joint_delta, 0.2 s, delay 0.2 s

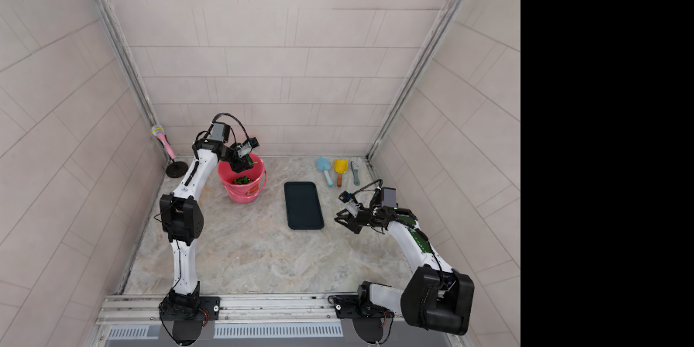R joints -11 71 48 -44 -41 -53, 280 -250 142, 42 58 -70, -78 62 4, 26. L joints -12 120 121 -54 31 52, 500 106 235, 39 -61 -69, 91 34 23, 60. Camera -127 66 892, 65 -1 -76, -1 -100 0

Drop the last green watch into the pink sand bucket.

R496504503511520501501 L509516489521513512489
